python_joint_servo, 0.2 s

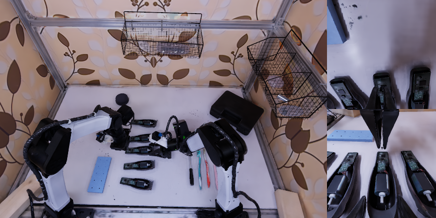R joints 25 115 47 21 -54 -41, 292 -10 29, 0 91 -42, 100 0 -1, 41. L joints -31 108 74 -54 6 -113, 292 113 42, -1 -11 -99, 99 -14 0, 5. Camera -146 -72 862, 64 1 -77, 1 -100 0
right.servo_j([0.444, 2.010, 0.812, 0.365, -0.948, -0.723])
right.gripper.move(0.041)
left.servo_j([-0.539, 1.881, 1.285, -0.934, 0.103, -1.976])
left.gripper.move(0.005)

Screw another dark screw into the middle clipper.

right.gripper.move(0.036)
left.servo_j([-0.542, 1.889, 1.258, -0.902, 0.102, -1.980])
left.gripper.move(0.000)
